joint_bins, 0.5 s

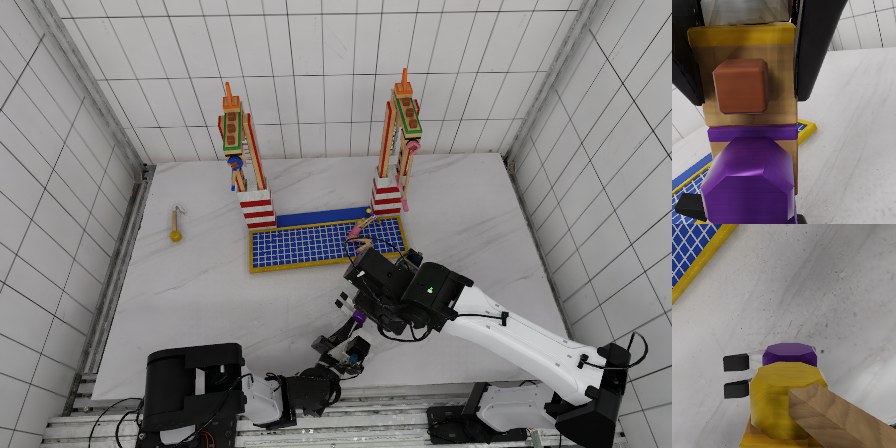R joints 55 76 75 -67 10 88, 192 -82 201, 34 21 -92, -51 -78 -37, 31. L joints -81 105 27 76 -50 21, 184 -56 133, 85 -53 -3, -50 -78 -38, 11. Camera -99 -2 933, 55 -2 -83, -4 -100 0

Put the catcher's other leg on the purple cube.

129 129 129 127 125 128 145 129 127 128 126 129 126 0
